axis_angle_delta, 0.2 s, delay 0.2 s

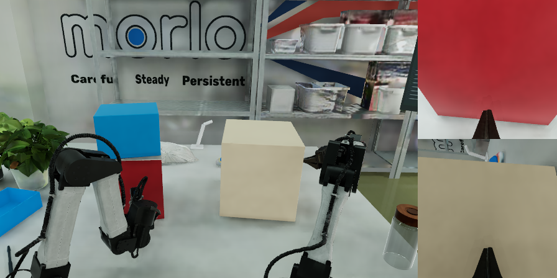R 539 -450 184, 63 73 -26, -13 -24 -96, 0. L 335 180 71, 93 32 -15, 32 -95 -2, 0. Camera -493 -81 638, 94 1 -34, 2 -100 1

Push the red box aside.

right position: 0.0 0.2 0.4; rotation: -0.45 -0.84 0.30 0.6
left position: 0.4 0.3 -0.1; rotation: 0.67 0.63 0.40 0.4
